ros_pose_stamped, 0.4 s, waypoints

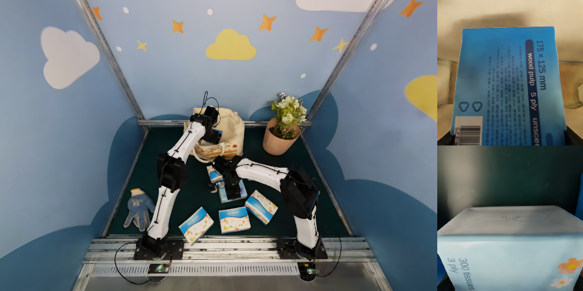R 259 -9 46, 0 -1 -100, 98 19 -1, 94. L 519 100 150, 39 -10 -92, -32 -95 -3, 80. Camera -53 64 798, 63 -1 -77, 0 -100 1
right_pose: {position: {x: 0.2586, y: -0.0091, z: 0.0456}, orientation: {x: 0.637, y: 0.771, z: -0.005, w: 0.002}}
right_gripper: {position: 0.0940}
left_pose: {position: {x: 0.5188, y: 0.1000, z: 0.1502}, orientation: {x: 0.965, y: -0.160, z: 0.205, w: 0.019}}
left_gripper: {position: 0.0802}

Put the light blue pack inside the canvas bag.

right_pose: {position: {x: 0.2590, y: -0.0083, z: 0.0451}, orientation: {x: 0.637, y: 0.771, z: 0.003, w: 0.003}}
left_pose: {position: {x: 0.5168, y: 0.1100, z: 0.1282}, orientation: {x: 0.967, y: -0.182, z: 0.176, w: -0.016}}
left_gripper: {position: 0.0689}
